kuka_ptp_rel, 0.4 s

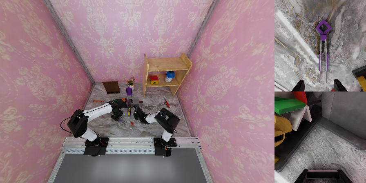R joints 48 99 33 20 9 10, 277 -41 14, 57 40 -72, 56 -83 -1, 43. L joints -40 91 60 -59 2 -100, 198 130 71, -4 -3 -100, 86 -52 -2, 45. Camera -111 -54 898, 62 0 -79, 0 -100 0

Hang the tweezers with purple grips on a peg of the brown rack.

R: GRIP(38.4)
L: PTP_REL {A1 -0.16, A2 0.53, A3 -0.58, A4 1.03, A5 -0.18, A6 -0.10}
L: GRIP(44.6)
